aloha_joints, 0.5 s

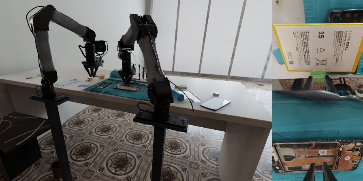R joints 44 123 97 -65 0 45, 288 -28 32, -3 -2 -100, -2 -100 2, 14. L joints -26 90 65 -64 1 -24, 241 197 79, -1 0 -100, -3 -100 0, 19. Camera -526 -410 316, 87 34 -34, 37 -93 0
[-0.451, 1.573, 1.128, -1.123, 0.021, -0.415, 0.21, 0.765, 2.155, 1.701, -1.143, 0.006, 0.786, 0.15]

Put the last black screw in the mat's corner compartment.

[-0.450, 1.573, 1.128, -1.123, 0.021, -0.415, 0.05, 0.758, 2.164, 1.659, -1.071, 0.006, 0.789, 0.16]
